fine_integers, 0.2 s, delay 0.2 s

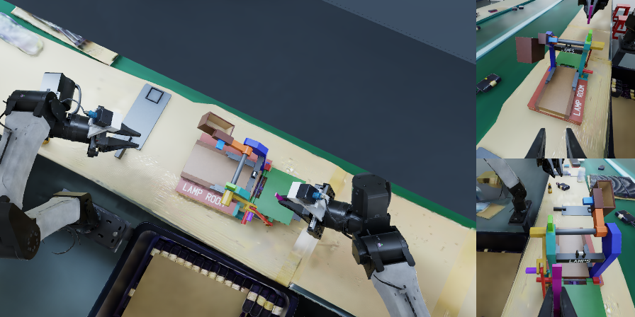R 235 -50 225, -9 90 -43, 100 9 -4, 7. L 209 309 214, 34 -85 -41, -93 -38 0, 23. Camera 64 -26 1053, 24 12 -96, 45 -89 0
23470,-5003,22450,-14603,-15585,-8830,748,20905,30922,21417,18449,-12435,11930,2262

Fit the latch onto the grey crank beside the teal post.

25901,-41,24458,-12771,-13867,-10753,0,20897,30918,21435,18439,-12446,11958,2324
